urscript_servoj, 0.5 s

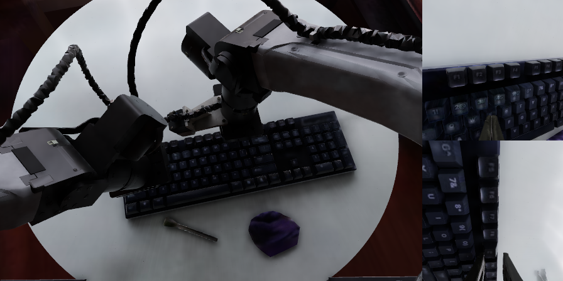R joints 42 118 88 -57 2 -59, 303 -48 44, 6 1 -100, 98 18 6, 22. L joints -45 85 42 -24 0 -58, 222 86 43, 28 -28 -92, 17 -93 34, 2. Camera 65 -1 555, 38 -1 -92, -1 -100 1
servoj([0.7262, 2.0680, 1.5406, -0.9921, 0.0341, -1.0285]) # right
rq_move(195) # right
servoj([-0.7937, 1.4897, 0.7382, -0.4102, 0.0004, -1.0117]) # left
rq_move(249) # left

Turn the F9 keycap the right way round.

servoj([0.7291, 2.0818, 1.5319, -0.9868, 0.0347, -1.0270]) # right
servoj([-0.7938, 1.5240, 0.7264, -0.4235, 0.0008, -1.0119]) # left
rq_move(252) # left
